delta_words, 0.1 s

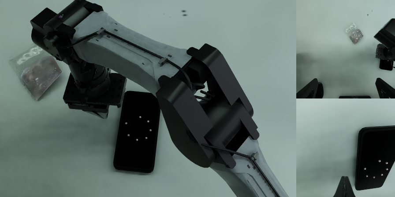R -84 776 380, 10 99 -9, 98 -11 -15, 2. L -276 516 336, -4 89 45, 100 2 4, 95. Camera 823, 0 88 47, 100 0 0

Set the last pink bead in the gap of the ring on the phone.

R right 25 up 26 away 3 tipaway 5 cw 20 tipleft 4 close 2 L right 0
